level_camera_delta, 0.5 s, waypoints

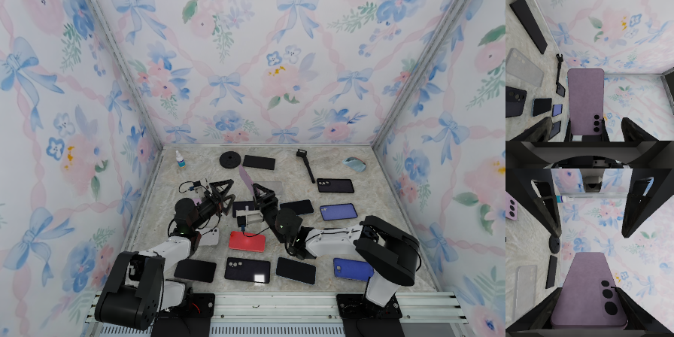R 10 676 436, -50 1 87, -1 -100 1, 68. L -78 673 444, 71 -1 70, 0 -100 -1, 92. Camera 885, 0 78 63, 100 0 0

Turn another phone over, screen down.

R500500500500500500460 L527503520498499500501
